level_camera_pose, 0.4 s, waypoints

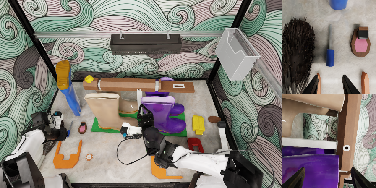R -1 631 417, -22 4 97, -7 -100 3, 80. L -447 820 401, 0 90 44, 100 0 2, 42. Camera 888, -1 77 64, 100 1 0
R500658354478504597493400503080 L388705350500590544600500502042

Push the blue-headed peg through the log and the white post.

R500658354478504598493400503081 L389717356500590543600500499041
